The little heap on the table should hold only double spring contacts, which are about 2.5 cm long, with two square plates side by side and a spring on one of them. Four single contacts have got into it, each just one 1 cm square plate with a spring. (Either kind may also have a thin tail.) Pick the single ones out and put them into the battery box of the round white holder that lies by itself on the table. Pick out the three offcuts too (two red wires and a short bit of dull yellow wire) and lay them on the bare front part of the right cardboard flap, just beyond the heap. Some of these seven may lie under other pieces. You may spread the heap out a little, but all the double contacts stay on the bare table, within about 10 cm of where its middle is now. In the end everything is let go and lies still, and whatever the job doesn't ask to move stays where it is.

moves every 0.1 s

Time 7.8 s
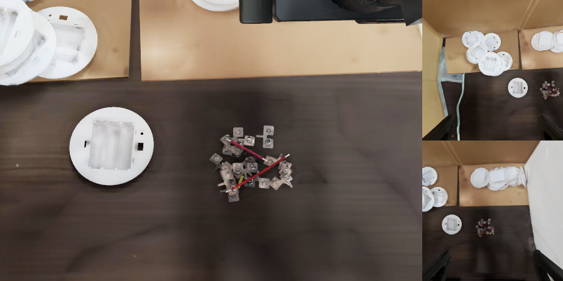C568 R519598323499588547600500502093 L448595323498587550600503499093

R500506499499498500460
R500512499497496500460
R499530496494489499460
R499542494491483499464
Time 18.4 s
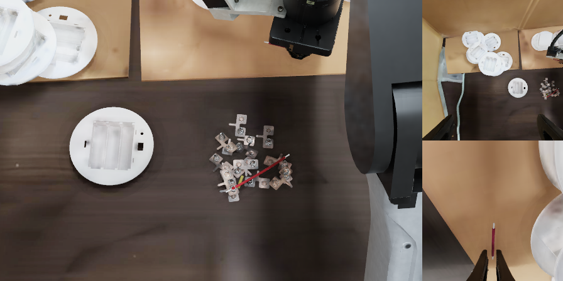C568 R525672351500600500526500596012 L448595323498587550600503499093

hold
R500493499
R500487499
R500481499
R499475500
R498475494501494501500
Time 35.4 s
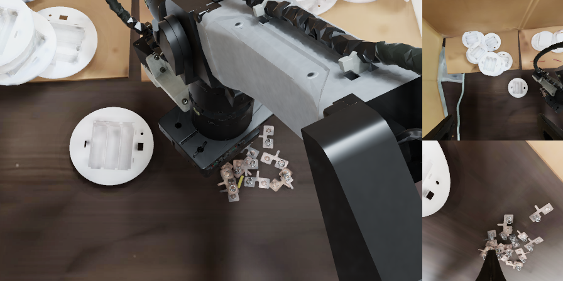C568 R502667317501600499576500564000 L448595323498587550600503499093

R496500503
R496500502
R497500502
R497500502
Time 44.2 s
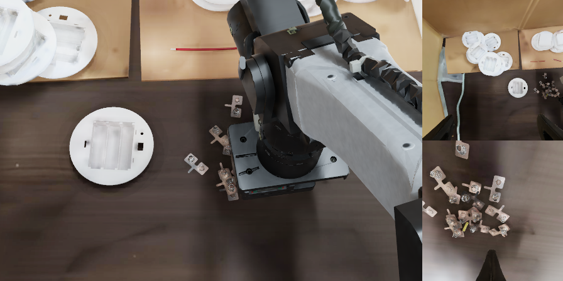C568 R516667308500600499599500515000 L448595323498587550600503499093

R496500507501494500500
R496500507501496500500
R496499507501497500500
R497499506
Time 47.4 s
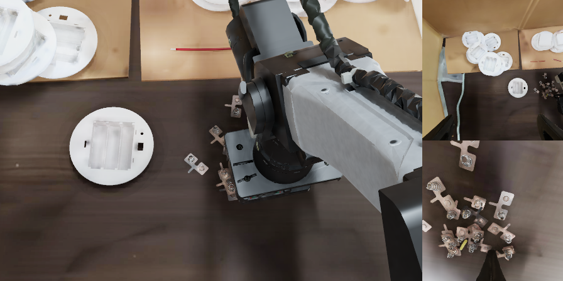C568 R515672310498600505598501520000 L448595323498587550600503499093

R509508471494500498500
R508508473493500498500
R507502476493500498500
R508497478493501498500
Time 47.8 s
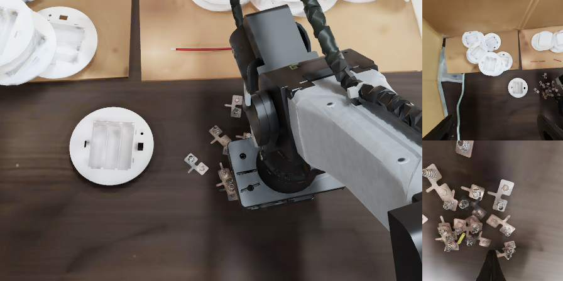C568 R516672308498600505598501520000 L448595323498587550600503499093

R508485479493501498500
R507474482495501499500
R506477498497495499516
R506486511498489500516
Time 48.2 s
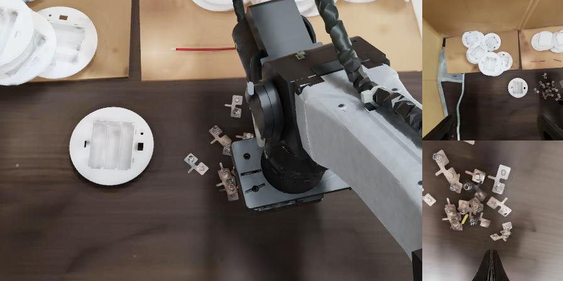C568 R517666307499600502597500523010 L448595323498587550600503499093

R508497517497483499512
R509504518496481499500
R507503510497485499500
R505501503498490500500
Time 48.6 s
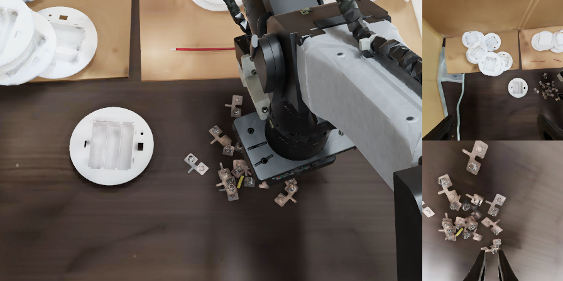C568 R518667313500600501593500537016 L448595323498587550600503499093

R503500497499494500500
R503500497499497500500
R503500497
R503500497
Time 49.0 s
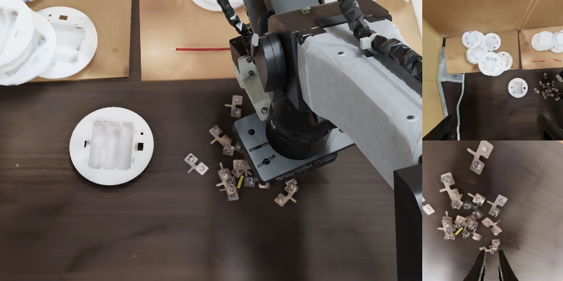C568 R518667313500600501591500541016 L448595323498587550600503499093

R503500496
R502500496
R501500496
R501500496
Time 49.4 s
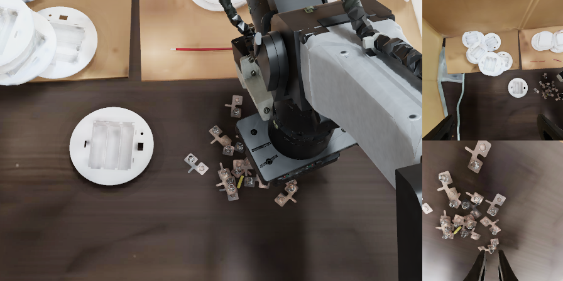C568 R519667313500600500591500541016 L448595323498587550600503499093

R500500497
R500500497
R500500498
hold
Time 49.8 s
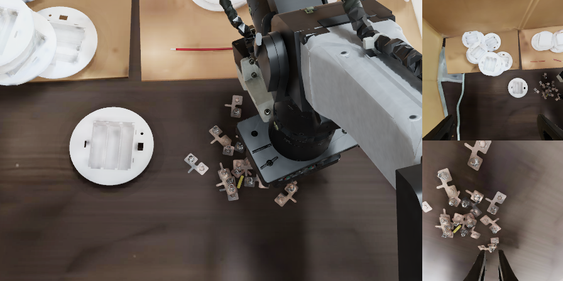C568 R519667313500600500591500541016 L448595323498587550600503499093

hold
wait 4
R501505500500497500500
R502510500500495500500
R503513501500493500500
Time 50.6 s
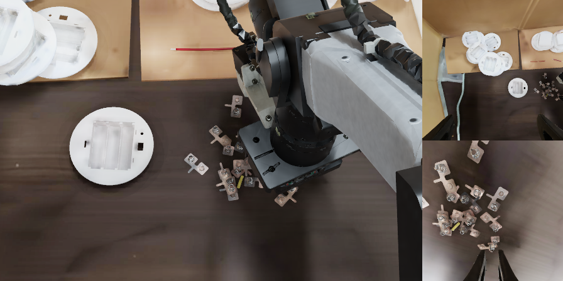C568 R520668311500600499591500543016 L448595323498587550600503499093

R502510504501494500500
R500510506501496500500
R499512505
R500514504
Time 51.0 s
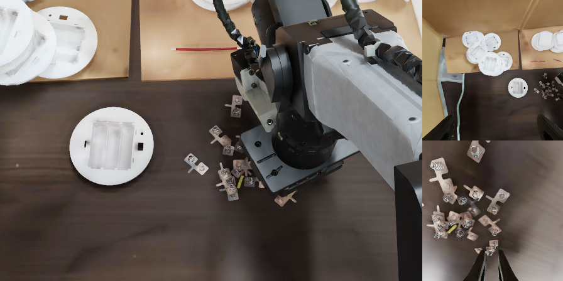C568 R520670312500600500589500545016 L448595323498587550600503499093

R500513503
R500512504
R499511505
R500510504
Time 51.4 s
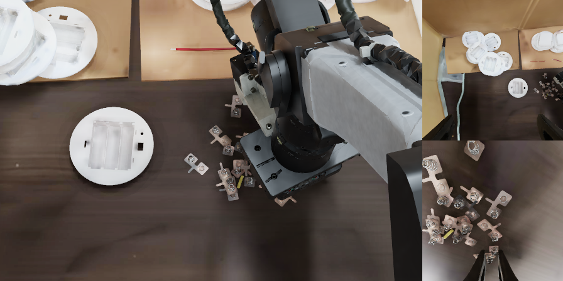C568 R520672312500600500589500546016 L448595323498587550600503499093

R500508504
R500507503
R500506502
R500506502
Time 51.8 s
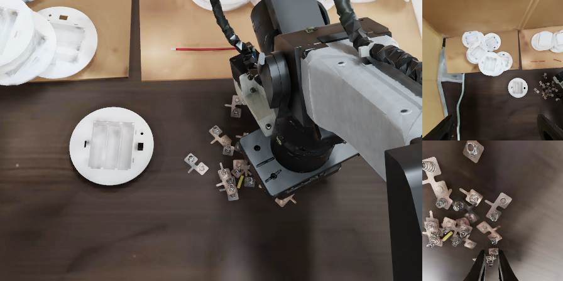C568 R520672312500600500589500546016 L448595323498587550600503499093

R500506502
R500505502
R500503502
R500502502
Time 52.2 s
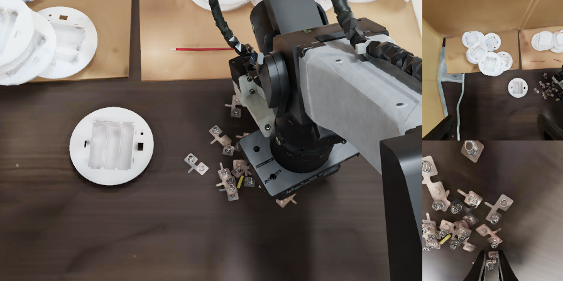C568 R520673312500600499589500546016 L448595323498587550600503499093

R500502502
R500503501500499500492
R499503500500500500492
R499501499
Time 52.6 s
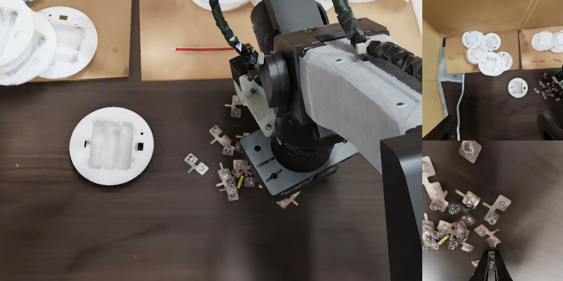C568 R520673312501600500589499546009 L448595323498587550600503499093

R499499499
R499499500
R499499501
R500498503
R501498505
R501492505
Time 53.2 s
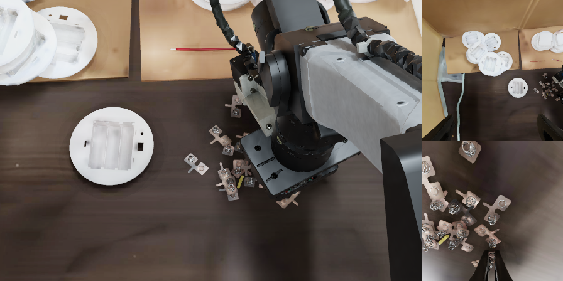C568 R520673312500600499589500546009 L448595323498587550600503499093

R500486506
R500478505
R499472504
R500476501
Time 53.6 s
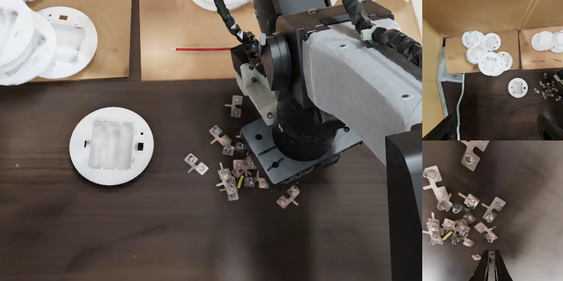C568 R520670314500600499589500546009 L448595323498587550600503499093

R500481500
R500487499
R500489501
R500489502
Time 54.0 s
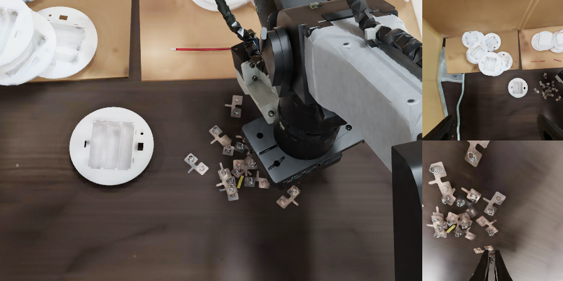C568 R520668313501600497589501546009 L448595323498587550600503499093

R500489503
R499490503
R499493503
R500497501
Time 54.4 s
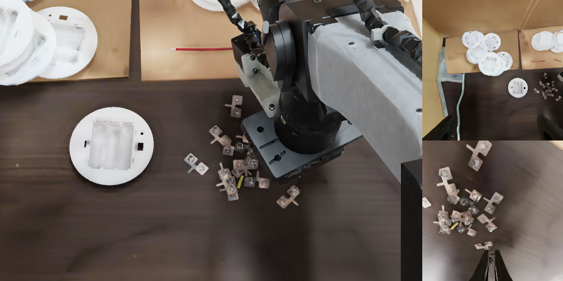C568 R520666314500600499589500546009 L448595323498587550600503499093

hold
hold
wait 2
R492500502
R485499502501502500500
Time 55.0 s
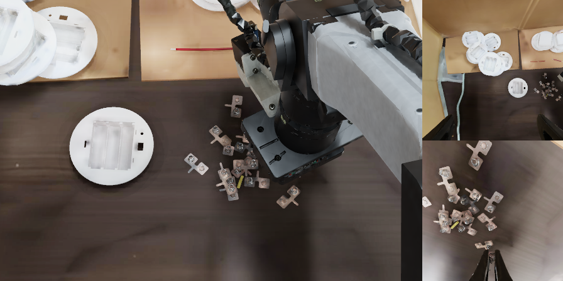C568 R520665314500600499589500546009 L448595323498587550600503499093

R465499504501506500500
R448500504500509500500
R432502505499514500500
R425506505497518500500
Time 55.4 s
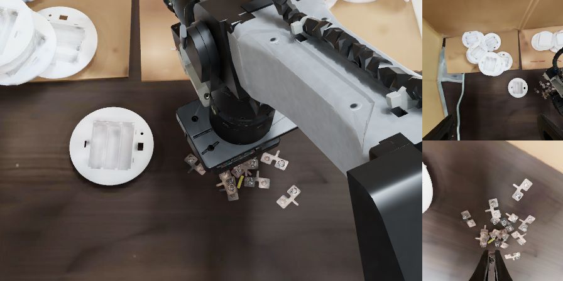C568 R505663316499600502589500545009 L448595323498587550600503499093

R423507504497521499500
R423507503497522499500
R437509501497521499500
R450512499497519498500
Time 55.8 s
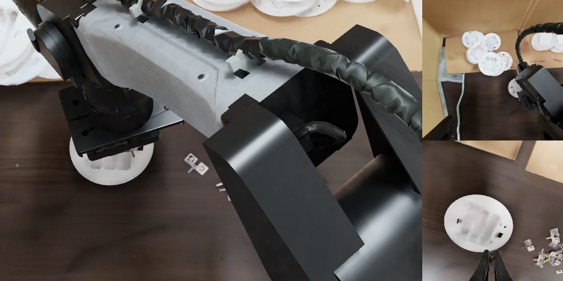C568 R478663318498600502594501533009 L448595323498587550600503499093

R473516497496515498500
R487518496496511497500
R497517495497508498500
R498515496498505498500
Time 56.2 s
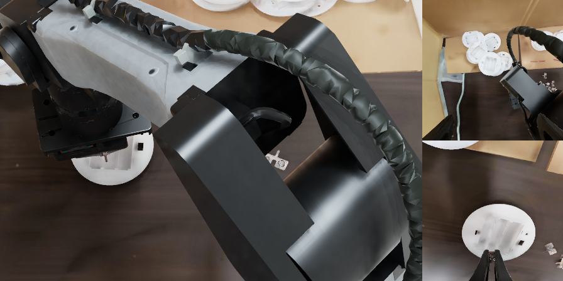C568 R471666318499600501598501522009 L448595323498587550600503499093

R499513497498503498506
R499513498498502499506
R499512498
R499512498
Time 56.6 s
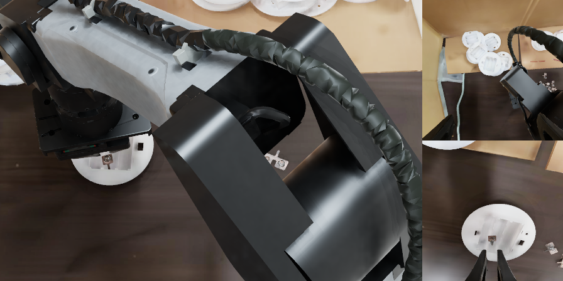C568 R471666318499600500598501521014 L448595323498587550600503499093

R499512498
R499512497
R499511498
R500507498
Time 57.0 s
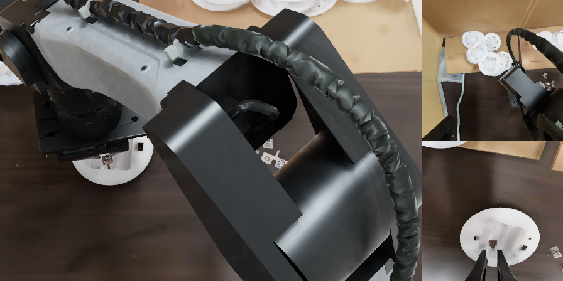C568 R471668318500600500598500520014 L448595323498587550600503499093

R501504498
R501502497
R501502498
R501501498
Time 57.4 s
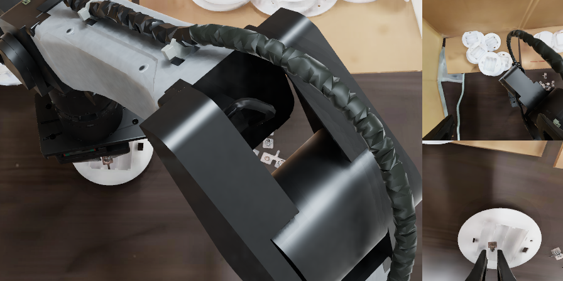C568 R471669318500600499598500520014 L448595323498587550600503499093

hold
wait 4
R500495500
R500491500
R500488500
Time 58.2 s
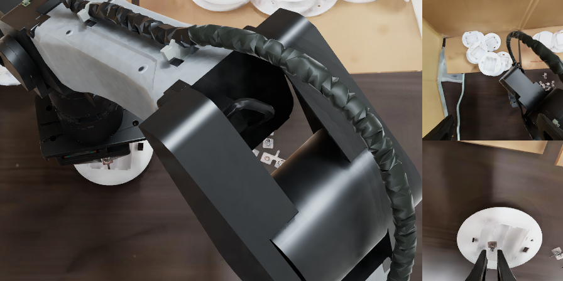C568 R471669317500600498598500520014 L448595323498587550600503499093

R500484500
R513485505501500500487
R526487511502500501487
R554489518
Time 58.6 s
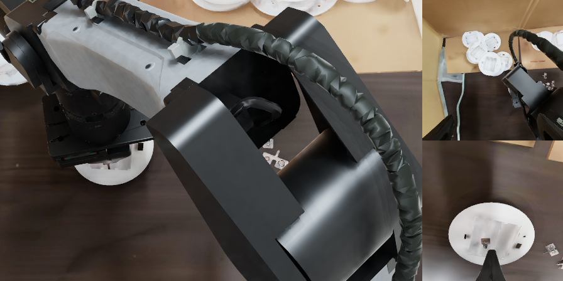C568 R476669317502600497598499519000 L448595323498587550600503499093

R578491524
R573491525503498502500
R556492523504495502500
R527492515505493502500
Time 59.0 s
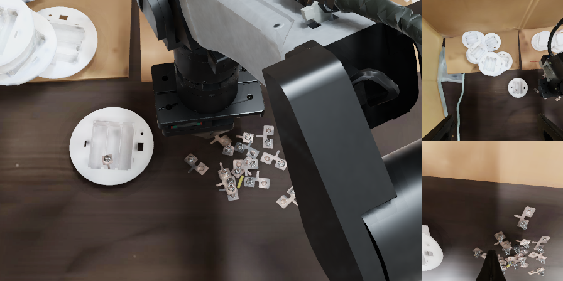C568 R499669324501600495599499514000 L448595323498587550600503499093

R510492508504492501500
R502491505504494501500
R501490506504496501500
R501490506504498501500
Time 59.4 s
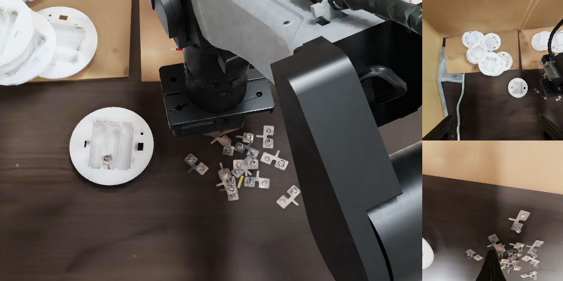C568 R500669324501600496598500519000 L448595323498587550600503499093

R501490506504499501500
R501491505504499501500
R501494504
R501497502
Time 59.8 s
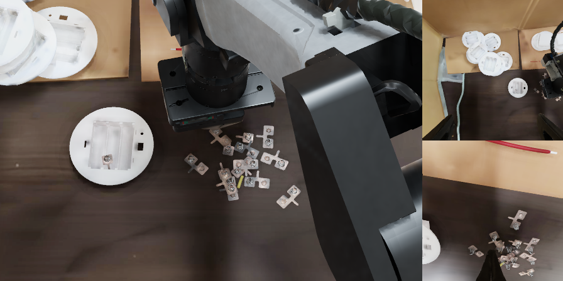C568 R500667325500600499598500520000 L448595323498587550600503499093

hold
hold
hold
R501507500
R502514500
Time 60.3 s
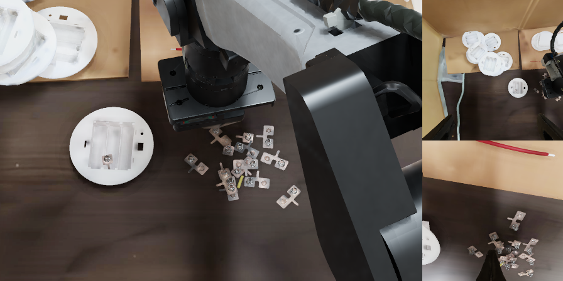C568 R500667326500600500598500521000 L448595323498587550600503499093

R502519499
R502522499
R501521500
R501521501
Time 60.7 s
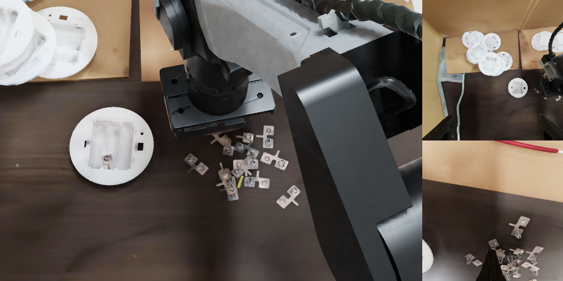C568 R500670326499600501598500521000 L448595323498587550600503499093

R502517500
R502514499
R501511499497501499500
R499510498497501499500
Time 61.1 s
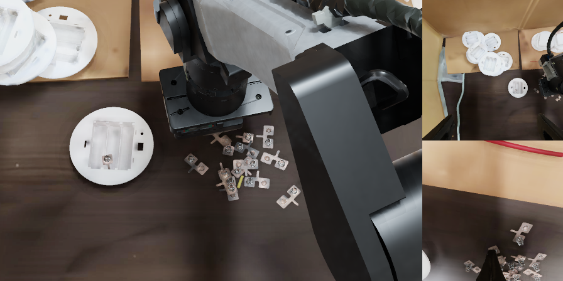C568 R500672326499600502598501521000 L448595323498587550600503499093

R495510499497501499500
R491509501497501499500
R488508503497501499500
R485508504497501499500
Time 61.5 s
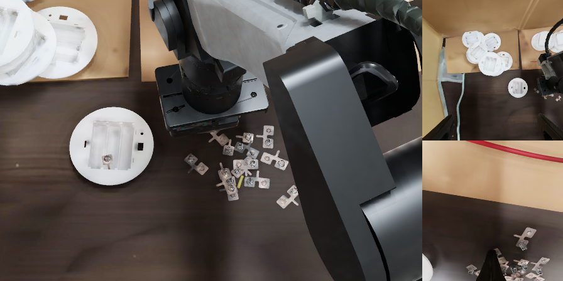C568 R498672327499600502598500521000 L448595323498587550600503499093

R487507502497501499500
R490507500497501499500
R495502498497502499500
R497497497496502499500
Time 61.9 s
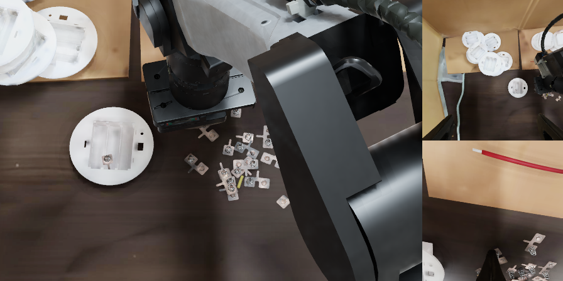C568 R495672328499600502598501521000 L448595323498587550600503499093

R498486497496502499500
R498475498497501499500
R513480493497505499500
R528488488498508499500
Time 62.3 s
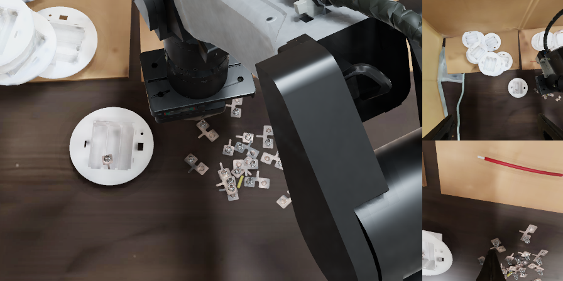C568 R496667328499600501598500520000 L448595323498587550600503499093

R540495483498511499500
R548502482497513499500
R532503488497508500500
R514502495499504500500
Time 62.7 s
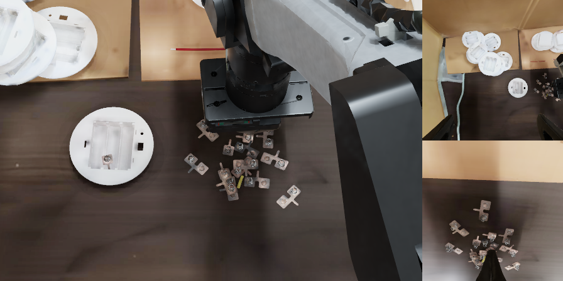C568 R509666324500600499600500508000 L448595323498587550600503499093

hold
R498501499
R498501498
R498501498
R498501498
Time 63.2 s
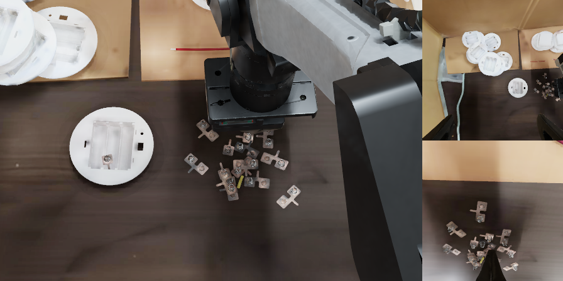C568 R510667324500600499600500507000 L448595323498587550600503499093

R498500499
R499500499
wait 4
R498506501
R497513501
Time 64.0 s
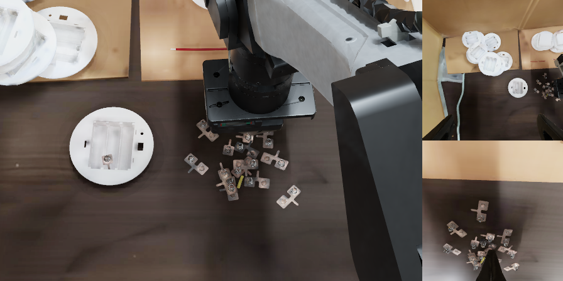C568 R510667324500600500600500508000 L448595323498587550600503499093

R498518501
R499522501
R499522501
R499521501
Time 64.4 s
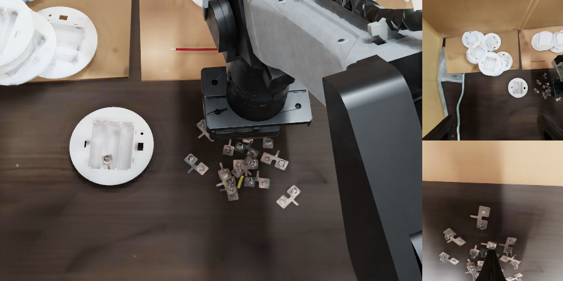C568 R509671324500600501600500508000 L448595323498587550600503499093

R500516500
R500512500
R500510501
R500509503
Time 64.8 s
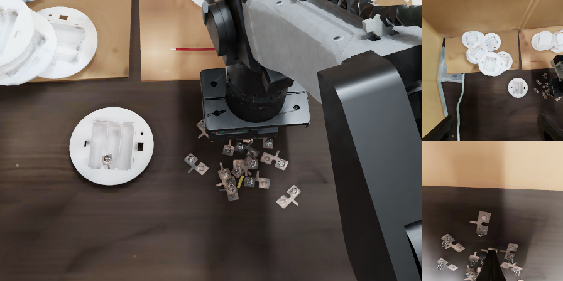C568 R509672325500600502600500508000 L448595323498587550600503499093

R500509507497500499500
R500508512
R500507514
R501507512
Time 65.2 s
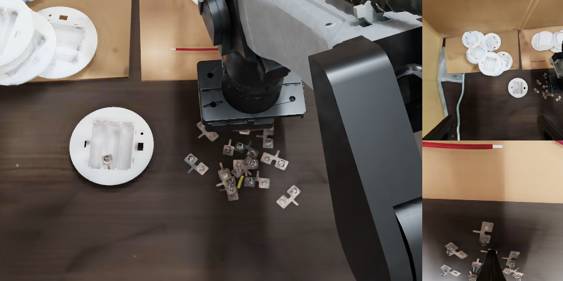C568 R508672327500600502600500508000 L448595323498587550600503499093

R502502506
R502497503497500499500
R503485501497500499500
R503475501497500499500
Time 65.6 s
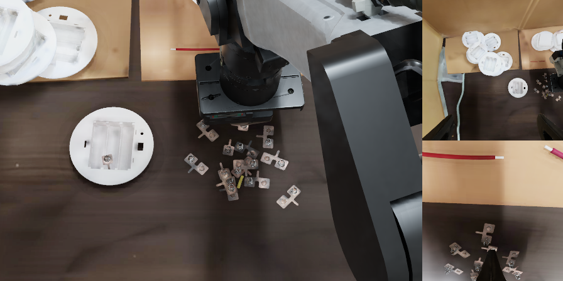C568 R508671329500600501600500508000 L448595323498587550600503499093

R498480481497498500500
R492487461498495500500
R489496443498493500500
R485502437497493499500
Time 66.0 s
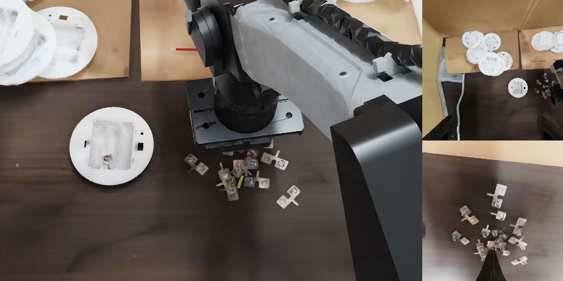C568 R506666316500600500599500515000 L448595323498587550600503499093

R490503461498497500500
R495502485
hold
R501502502
